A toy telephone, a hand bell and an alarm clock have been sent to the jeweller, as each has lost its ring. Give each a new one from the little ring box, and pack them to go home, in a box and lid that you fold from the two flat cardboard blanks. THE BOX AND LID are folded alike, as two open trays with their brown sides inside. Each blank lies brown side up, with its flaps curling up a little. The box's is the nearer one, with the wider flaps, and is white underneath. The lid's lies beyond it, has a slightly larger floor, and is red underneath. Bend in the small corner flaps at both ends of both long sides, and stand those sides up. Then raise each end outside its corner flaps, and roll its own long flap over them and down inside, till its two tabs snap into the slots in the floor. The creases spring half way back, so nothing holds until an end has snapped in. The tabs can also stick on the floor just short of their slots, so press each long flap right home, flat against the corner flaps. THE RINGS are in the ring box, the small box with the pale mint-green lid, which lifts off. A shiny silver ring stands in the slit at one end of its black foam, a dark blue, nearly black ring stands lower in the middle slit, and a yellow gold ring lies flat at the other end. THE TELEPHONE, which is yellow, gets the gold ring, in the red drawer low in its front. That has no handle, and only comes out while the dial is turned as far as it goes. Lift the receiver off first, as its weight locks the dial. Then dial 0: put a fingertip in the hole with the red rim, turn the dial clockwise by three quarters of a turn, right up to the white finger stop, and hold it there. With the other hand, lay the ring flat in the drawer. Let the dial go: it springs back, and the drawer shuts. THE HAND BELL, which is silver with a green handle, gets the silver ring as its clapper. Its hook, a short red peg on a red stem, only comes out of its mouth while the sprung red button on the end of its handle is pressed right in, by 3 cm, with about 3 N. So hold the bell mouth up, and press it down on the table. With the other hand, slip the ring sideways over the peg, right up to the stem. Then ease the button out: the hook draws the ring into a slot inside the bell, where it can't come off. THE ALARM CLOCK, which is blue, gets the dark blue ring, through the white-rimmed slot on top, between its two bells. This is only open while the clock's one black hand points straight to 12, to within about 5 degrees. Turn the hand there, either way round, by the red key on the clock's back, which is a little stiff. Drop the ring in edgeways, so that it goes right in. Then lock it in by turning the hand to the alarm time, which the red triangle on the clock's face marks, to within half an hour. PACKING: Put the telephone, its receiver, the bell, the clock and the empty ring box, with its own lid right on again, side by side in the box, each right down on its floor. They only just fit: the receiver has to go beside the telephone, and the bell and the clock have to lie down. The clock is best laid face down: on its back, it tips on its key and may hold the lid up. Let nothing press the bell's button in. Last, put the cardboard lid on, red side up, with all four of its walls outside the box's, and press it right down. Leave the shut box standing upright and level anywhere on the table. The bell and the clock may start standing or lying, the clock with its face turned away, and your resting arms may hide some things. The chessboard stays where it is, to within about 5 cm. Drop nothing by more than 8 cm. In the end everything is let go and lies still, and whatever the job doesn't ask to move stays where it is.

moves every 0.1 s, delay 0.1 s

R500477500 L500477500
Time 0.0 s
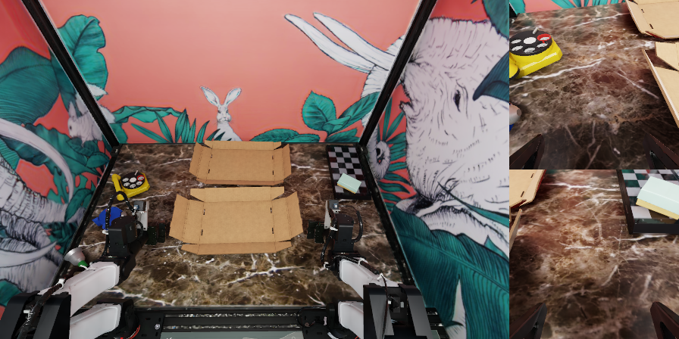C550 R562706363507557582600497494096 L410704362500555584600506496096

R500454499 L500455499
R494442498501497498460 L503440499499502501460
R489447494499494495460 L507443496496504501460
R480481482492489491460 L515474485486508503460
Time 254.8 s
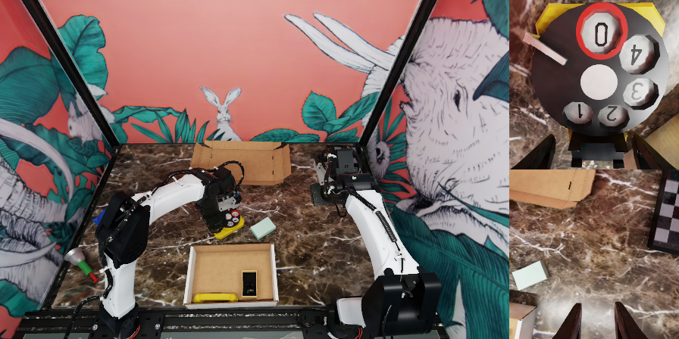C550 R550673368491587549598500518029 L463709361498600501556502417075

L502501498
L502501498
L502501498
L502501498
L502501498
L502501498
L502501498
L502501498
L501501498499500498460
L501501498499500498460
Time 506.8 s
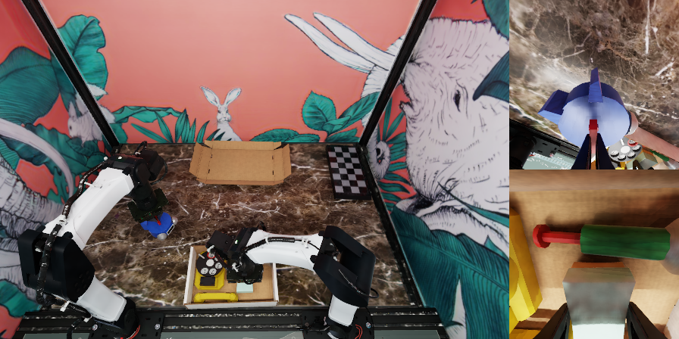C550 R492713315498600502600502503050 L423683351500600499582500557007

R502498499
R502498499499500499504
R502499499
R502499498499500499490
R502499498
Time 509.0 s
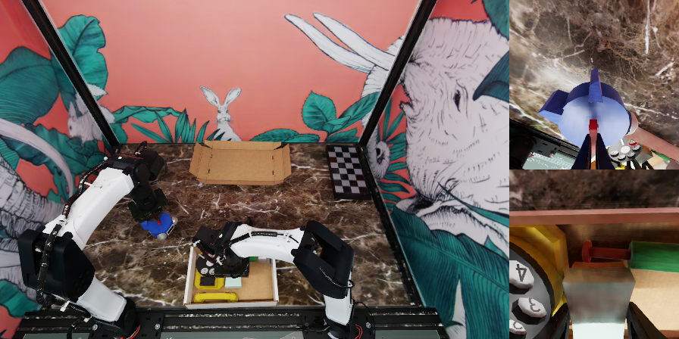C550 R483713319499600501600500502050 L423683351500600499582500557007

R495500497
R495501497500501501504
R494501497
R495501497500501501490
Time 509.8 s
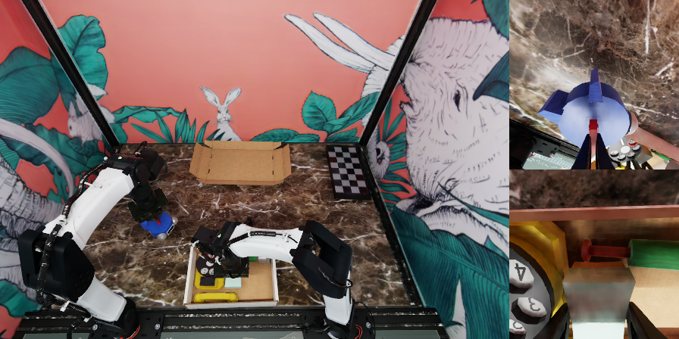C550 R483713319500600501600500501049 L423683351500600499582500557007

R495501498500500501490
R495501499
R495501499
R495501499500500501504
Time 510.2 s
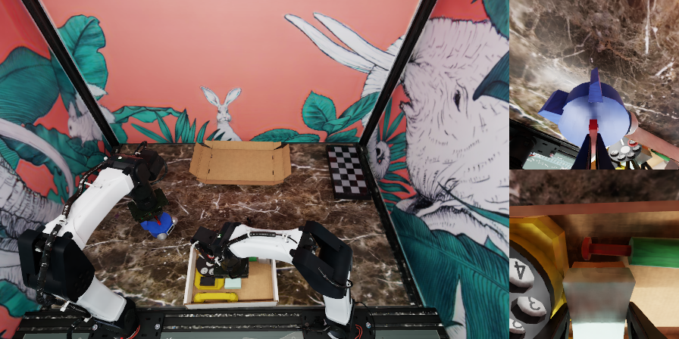C550 R483713318500600501600499501049 L423683351500600499582500557007

R495500499
R495500499500500501490
R495502499
R495504499
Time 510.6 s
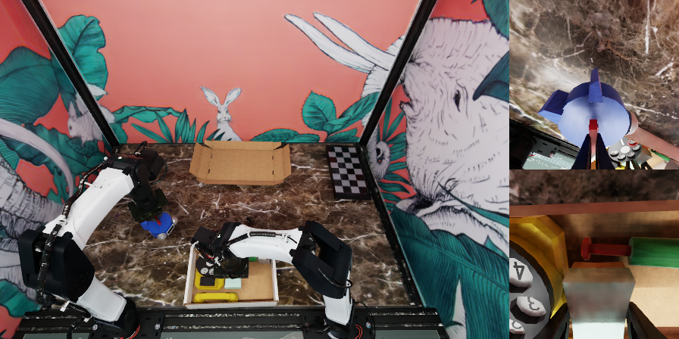C550 R483713318501600501600499501049 L423683351500600499582500557007

R495506499500500501504
R495508499
R495507499500500501490
R495506499
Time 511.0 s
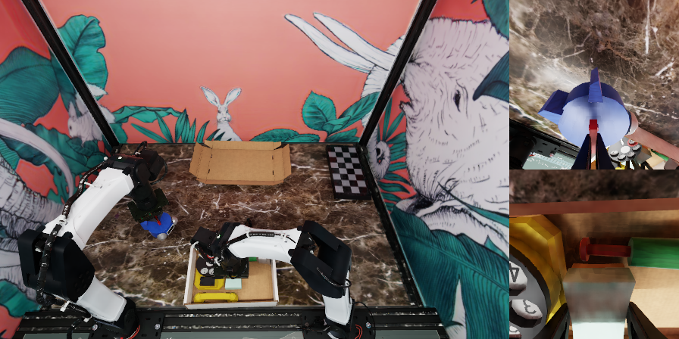C550 R483713318502600500600498501050 L423683351500600499582500557007

R495505499
R495505499501500502504
R495505499
R495505499501500502490
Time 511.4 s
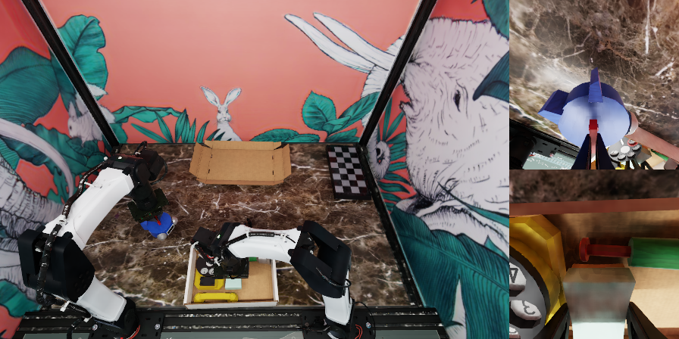C550 R483713318502600500600498501049 L423683351500600499582500557007

R495505499
R495505499
R496505499500500501504
R496505499
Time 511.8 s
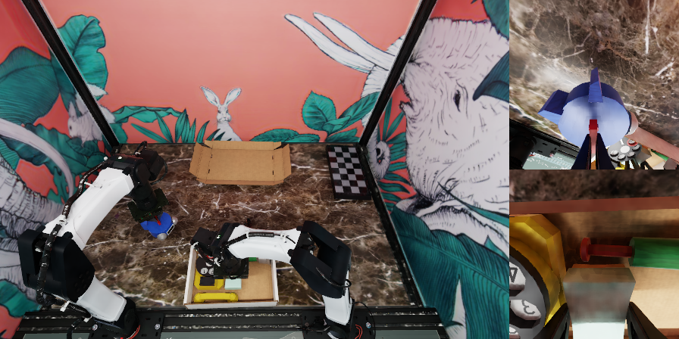C550 R483713318502600501600498501049 L423683351500600499582500557007

R496505499500500501490
R496505499
R496505499
R496505499500500501504
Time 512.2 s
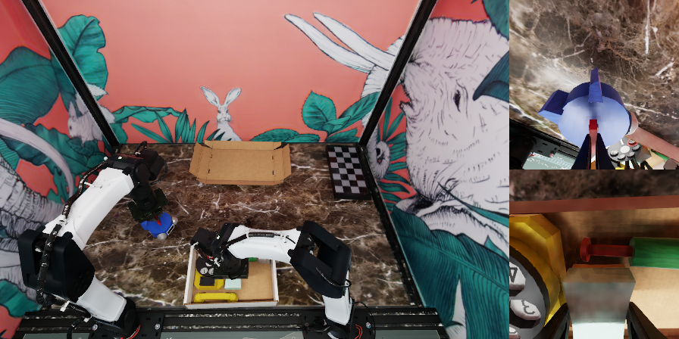C550 R483714318502600501600498501049 L423683351500600499582500557007

R496505499
R496505499500500501490
R496505499
R496505499
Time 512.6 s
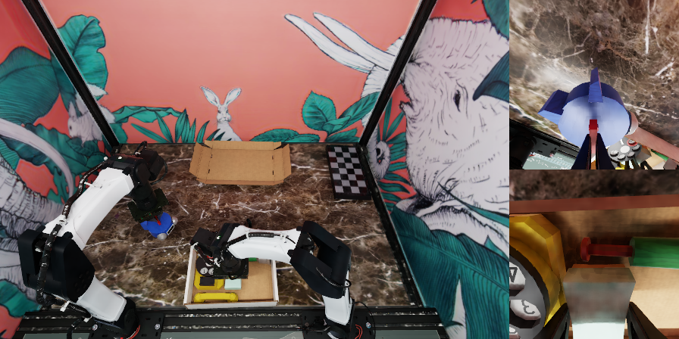C550 R483714318502600501600498501049 L423683351500600499582500557007

R497503499500500501514
R498502500500500501507
R499501500
R501497501500500500500
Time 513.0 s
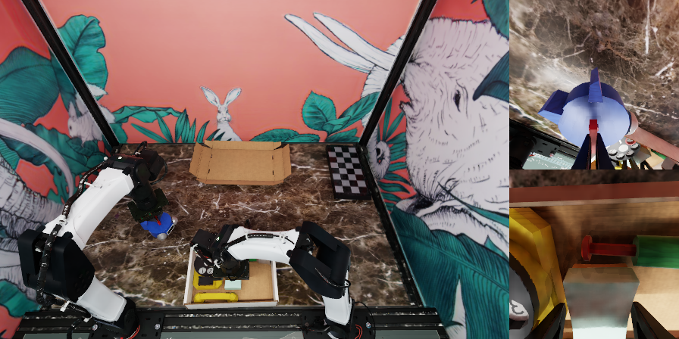C550 R482714317501600501600499501057 L423683351500600499582500557007

R505485501
R507474501
R508457501 L510491494501505500494
R507440501 L520481489501510500494
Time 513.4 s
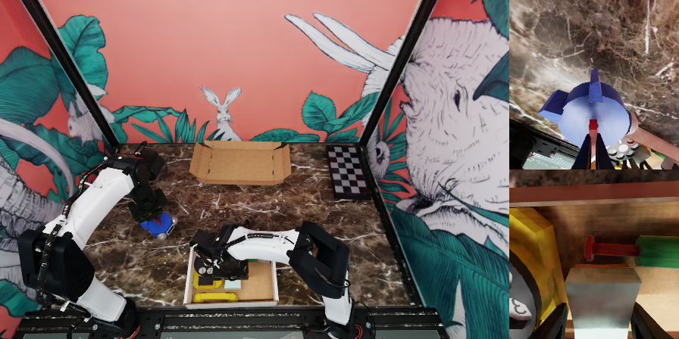C550 R482714318501600501600499501056 L423683351500600499583500556007

R509431500 L531482482501515500494
R514431498 L535485478502517500494
R520443495498500496500 L529493477501516500494
R530451499498499495500 L529497477500516500494
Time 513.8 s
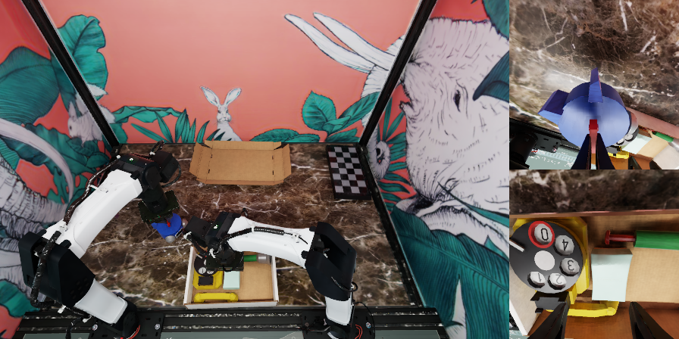C550 R478699319495600503600504501056 L433679348501600501590499544007

R537455503499499496500 L529500477499516501494
R537457505500498498500 L527501478499515501494
R542463513502497501500 L527501479499515501494
R546470518503495503500 L525502480500514501494
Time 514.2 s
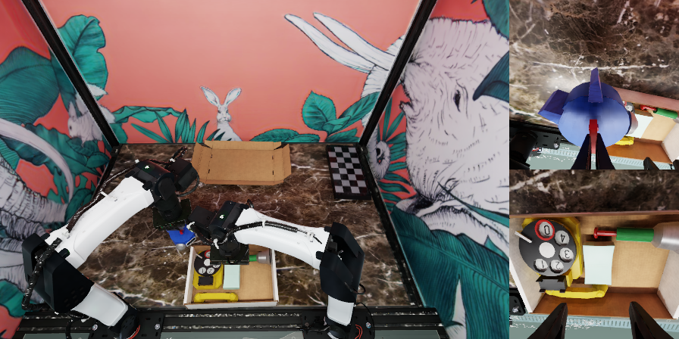C550 R483688321496600503600504502056 L445678341502600502597498524007

R551478522503494503500 L528501480500515501494
R552483523505494503500 L530502479500515501494
R547484523506493504500 L532501481500515500494
R545484522507493505500 L534502483501515500494
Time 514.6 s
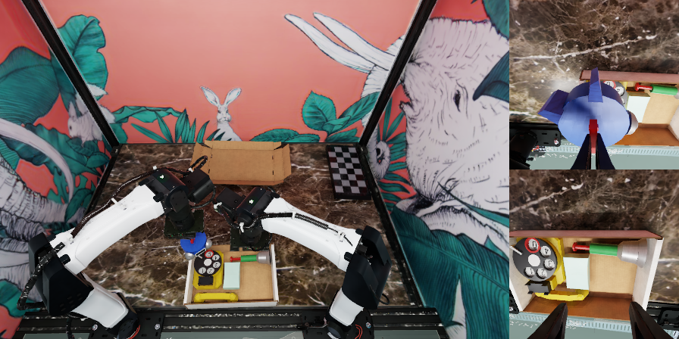C550 R496684329492599507600508503056 L455678333502600502600498507007

R531485514506493503500 L524502491501510500494
R531486514506493503500 L526502490501510500494
R533488515507494502500 L530501489501511500494
R542488520508495502500 L538500486501514499494
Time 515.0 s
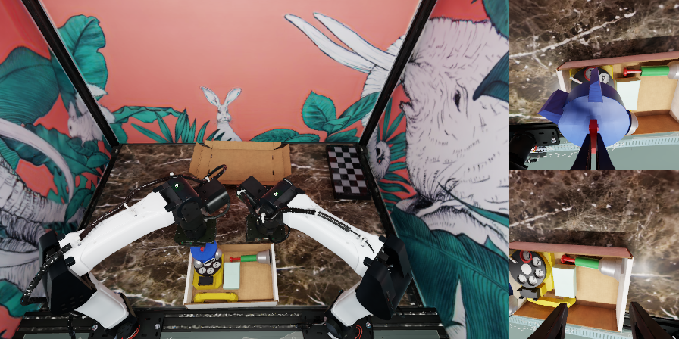C550 R505682336487598513599512507056 L464678328503600501600498493007

R545485522510496502500 L542501482501515499494
R541484522511495502500 L541502482501514499494
R539485520511494502500 L541502482501514499494
R529487513508494501500 L530502488501510499494
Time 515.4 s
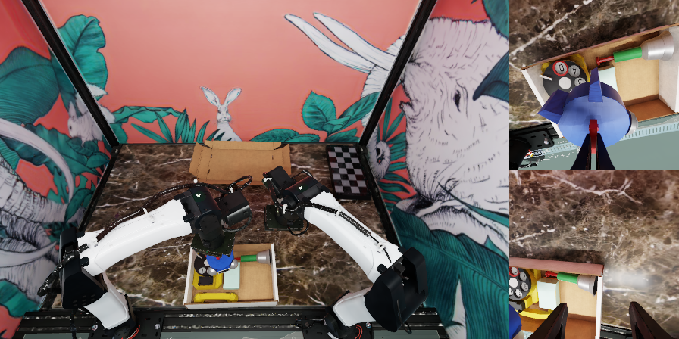C550 R517680345485597521599514507056 L476678321504600502597497476007

R529487513509494500500 L530502488501509499494
R531487515510494498500 L533502486501509500494
R536487518511495498500 L540502482501511500494
R530487513509496498500 L530503486501509500494
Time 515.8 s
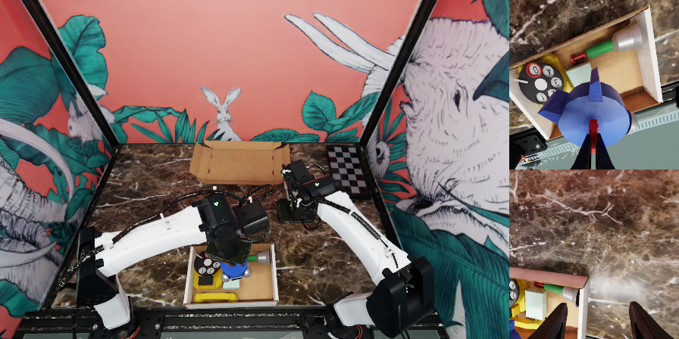C550 R526679352484595529599513510056 L487678316506600502594495465007

R530486513510495497500 L525506487500507501494
R532486515511495496500 L524507488500507502494
R535486517511495496500 L530508487500508502494
R529486513509496496500 L524509487500507502494
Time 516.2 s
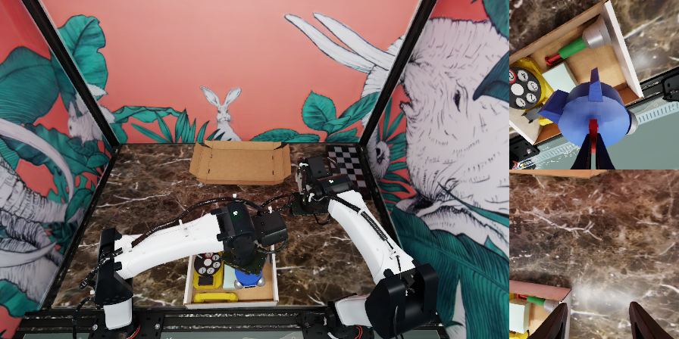C550 R534678357486593535599510512056 L495678312507600502591495458007

R523487510509495496500 L512514492500504503494
R519487508508495496500 L503516498500502504494
R519488508507496497500 L502518501500501505494
R519488507507497497500 L502522500499501505494
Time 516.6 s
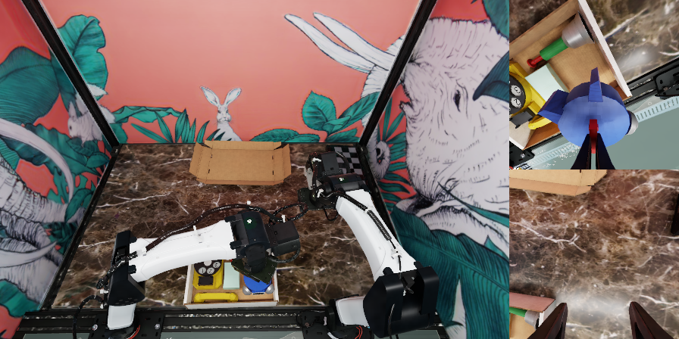C550 R543676364489590543599505515056 L501680308506600501588495453007

R515489505506497498500 L502522500499501505494
R512490503505497498500 L502520500500501504494
R511491501504497498500 L503517500500501503494
R511492501503498498500 L503517500500502503494
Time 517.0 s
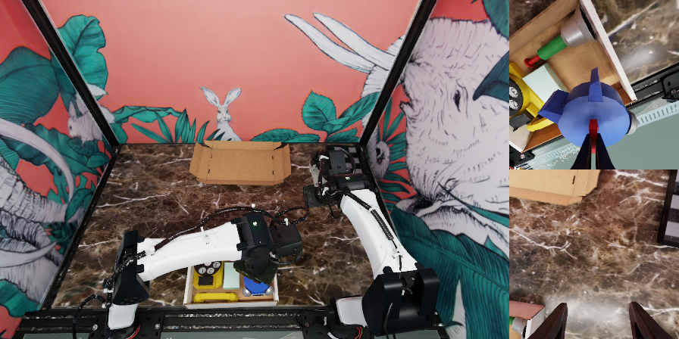C550 R546675366491588546599502516056 L501684308503600500588498453007

R511492501503498499500 L502517500500502503494
R511492501503498499500 L502517499500502503494
R508493500503498499500 L501515499500501503494
R505494498 L502513499500501503494
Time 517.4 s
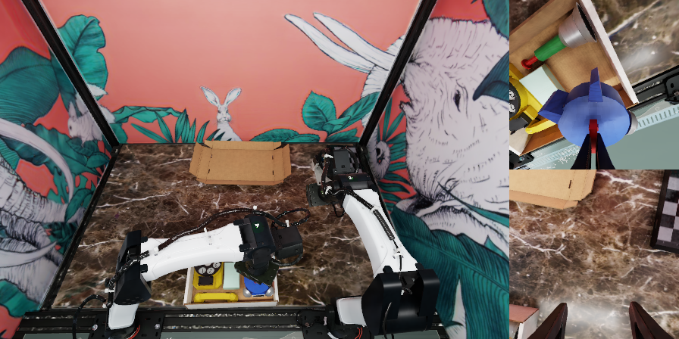C550 R549674368492587549599500517056 L502686308502600500588498453007

R503494497 L501511500
R503495495 L501510500
R503495495 L501509500
R504495495 L501509500
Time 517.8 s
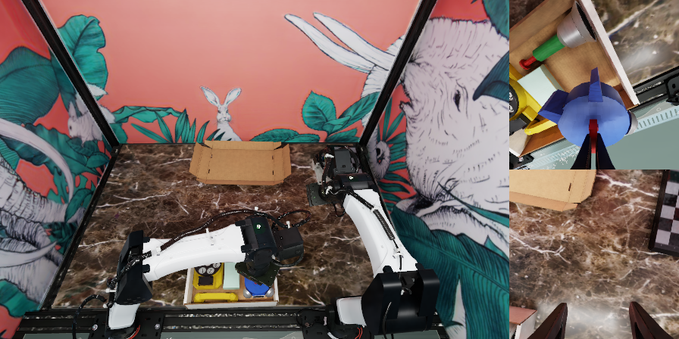C550 R549674369492586550598499518056 L502687308501600500588499453007

R504495495 L501509500
R503495495 L501508500
R504495495 L501509500
R504495495 L501509500
R504495495 L501509500
R504495495 L501508500
R504495495 L501509500
R503495495 L501507500
R501495495 L500506501
R500496495 L500505501
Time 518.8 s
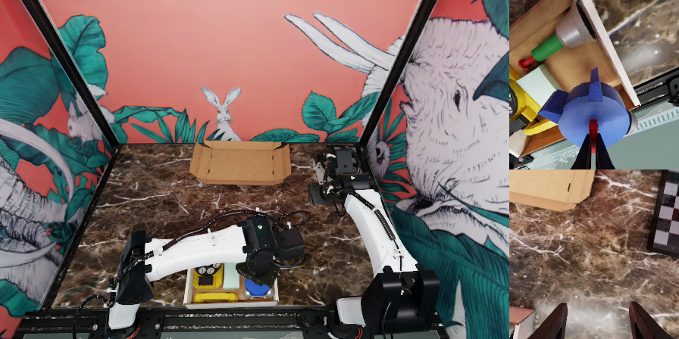C550 R550674369492586550598499518056 L502688308500600500588500453007

R500497496 L500505500
R500499497 L500505500
L500505501
L500505501
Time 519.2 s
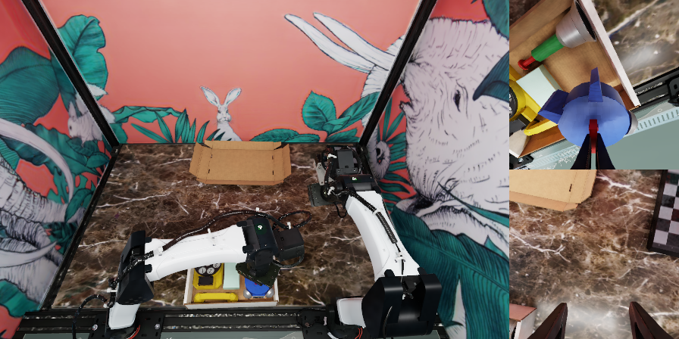C550 R550673368491586550598499519056 L502688308500600500588499453007

L500505500
L500505500
L500505500
L500505501
L500505501
L500505500
L500505501
L499514502
L498524503
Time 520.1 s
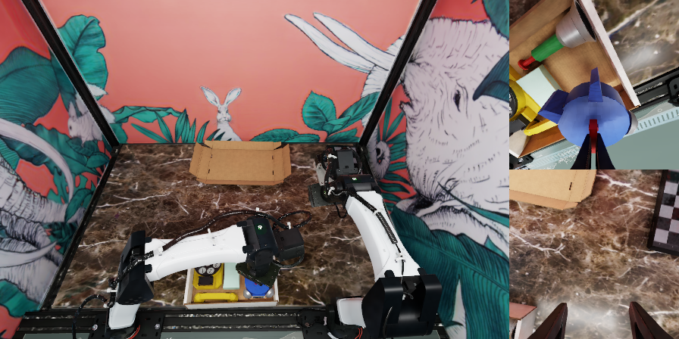C550 R550673367491586550598499519056 L502688308500600500588499453007

L497531504
L499531505
L506526504
L510522500501501497494
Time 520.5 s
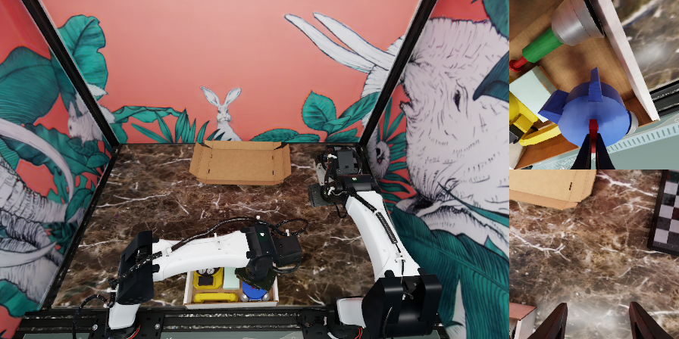C550 R550673367491586550598499519056 L500697308497600499588503452007

L510515500501501497494
L507516500
L504518500
L501519499
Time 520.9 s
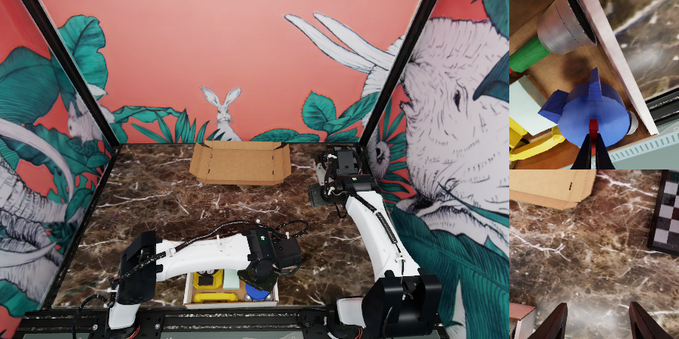C550 R550673367491586550598499519056 L503701308500600500588500452007

L501515499
L501514500
L501513500
L500515500
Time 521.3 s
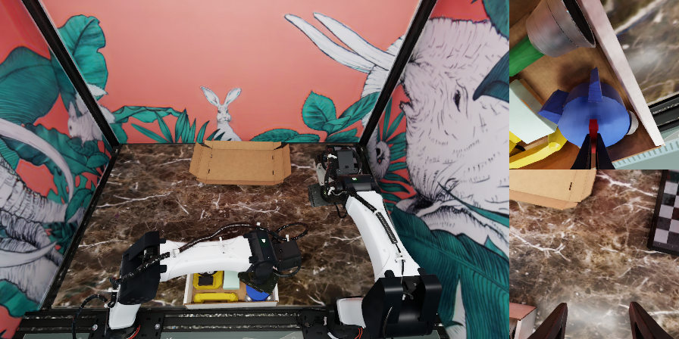C550 R550673367491586550598499519056 L503704308501600500588500452007

L499517499
L499514499
L500511500
L500509500
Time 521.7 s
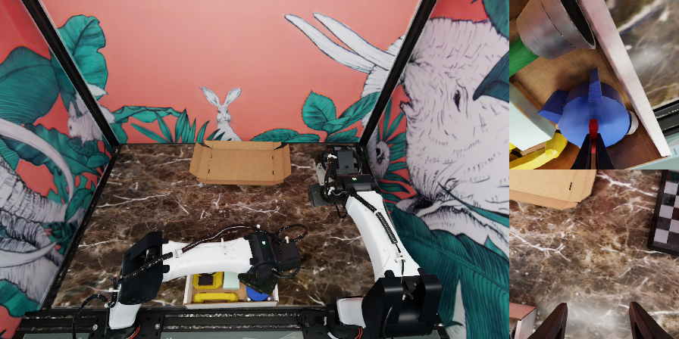C550 R550673367491586550598499519056 L503706308500600500588500452007

L500509500
L500509500
L500509500
L500509500
L500508500
L499508500
L498508499
L498508499
L499508500
L498508499
L498508499
L498508500499500501516
L498508500499500501516
L498508500499500501513
L498503499
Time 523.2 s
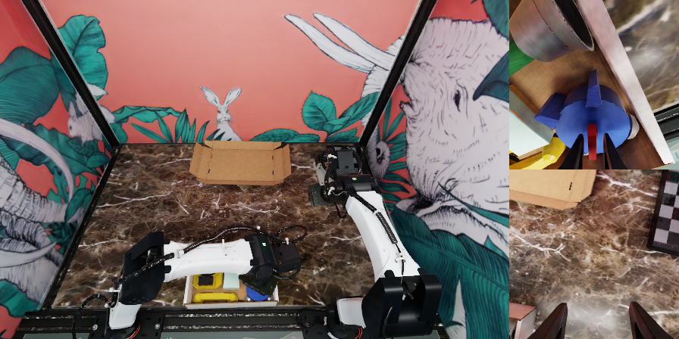C550 R550673367491586550598499519056 L503707308501600501588500452021

hold
L498500499
L497500499
L497500499
L496485499
L496470499
L496463499
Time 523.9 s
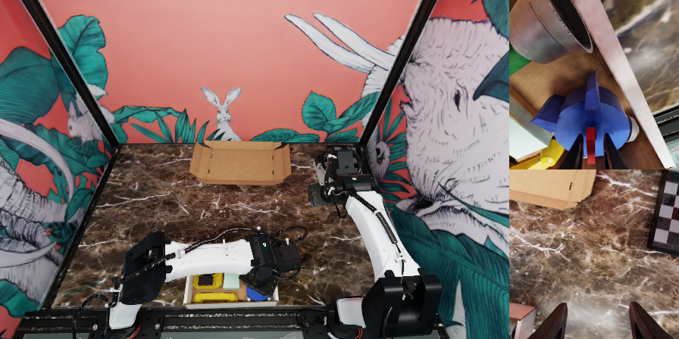C550 R550673367491586550598499519056 L504707308501600501588500452022

R494502504501495498474 L496454499
R487504508503489495474 L491452498499500503500
R485505510504487494487 L489455497499500503500
R480508514506482492500 L481458505498501503478
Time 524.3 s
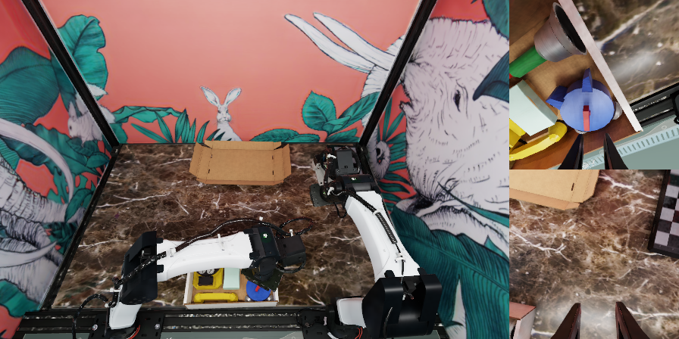C550 R550673368491586550598498521030 L506697309503600501588498452022

R478512517506480491500 L473463513498502503478
R478516517505480490500 L467470525498504501492
R479520515504481490500 L465473534499504497500
R481521513504482490500 L465476536499505495500
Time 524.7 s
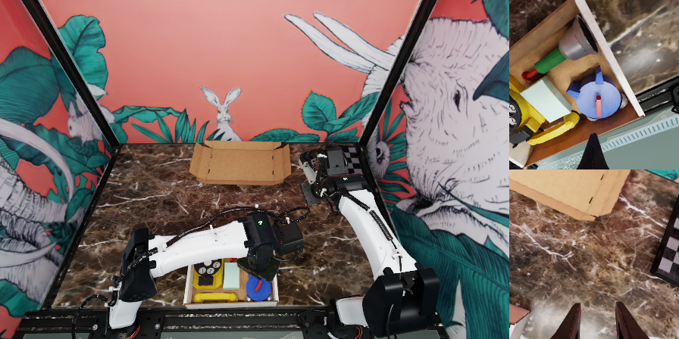C550 R542672372486582555591489540030 L501689314501600500587499451000

R482520513504483490500 L467480534499507494500
R481519514505483490500 L473484533500508493500
R481519514505483490500 L475486534501509492500
R481520513505484490500 L476485535502509492500
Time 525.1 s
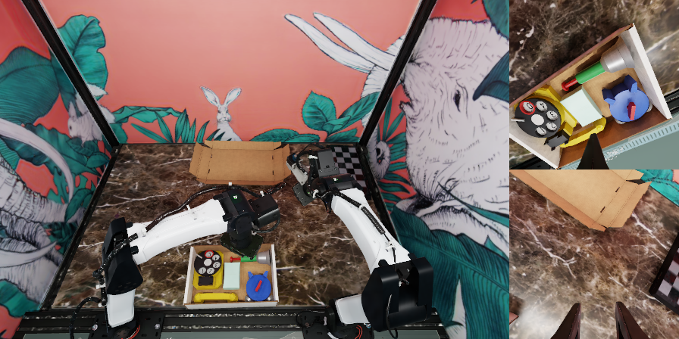C550 R536674375483580558582479553030 L491686327504600500586496449000

R481520513505484490500 L477484535503509491500
R480520513505484490500 L477483535503509491500
R480520513505484489500 L477484534504509491500
R480520513505484489500 L477484535504509491500
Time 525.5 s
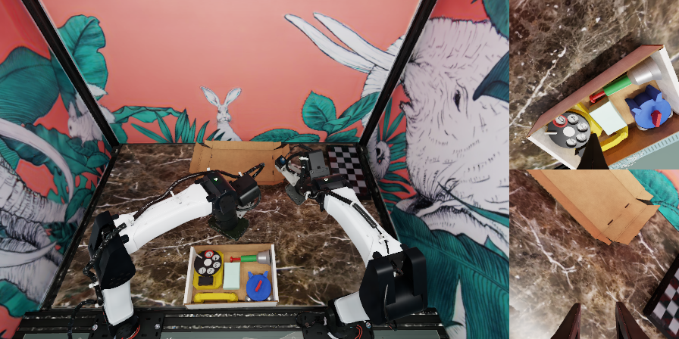C550 R530676379480578560571470563030 L483685340509600501583493444000

R480520513505484489500 L477484534505509491500
R480520513506484490500 L478483534506509492500
R479520513506484490500 L478483534507509492500
R479519513507485490500 L478483534507510492500
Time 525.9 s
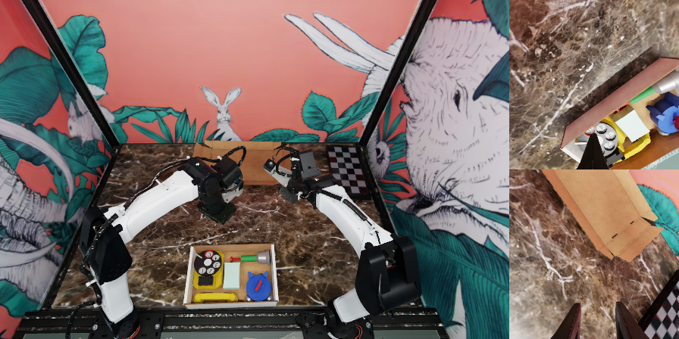C550 R524678383477575562558460571030 L474684352513599504580492440000

R478520513507485489500 L478482536508510492500
R478521513507485489500 L479481537509510492500
R478521513507485489500 L481480539510511492500
R478521513507485489500 L482481540510511493500
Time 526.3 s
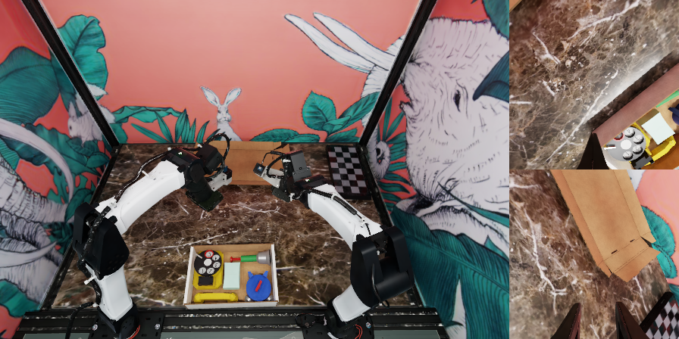C550 R518680386474573564543450575030 L465683363517598508576492436000

R478519514507485489500 L482484540510512494500
R478518514508485489500 L482489540509512496500
R477516515509486489500 L482490539509512496500
R476513517510486490500 L482489540510512496500
